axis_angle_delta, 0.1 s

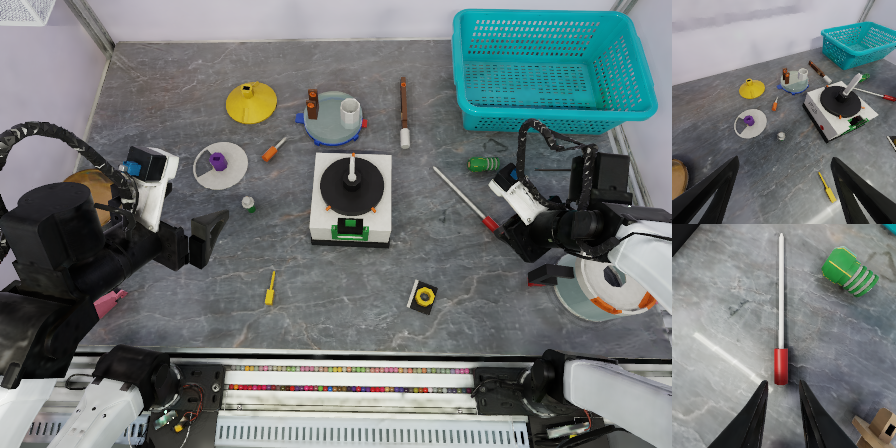R 267 -284 36, 37 27 -89, 60 -80 1, 31. L 236 218 205, 76 -37 -54, -44 -90 0, 95. Camera 5 -2 693, 38 3 -92, 1 -100 -3

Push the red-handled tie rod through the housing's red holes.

right position: 0.0 0.4 -1.3; rotation: 0.30 0.94 -0.18 0.7; gripper: 3.0
left position: 0.0 0.0 0.0
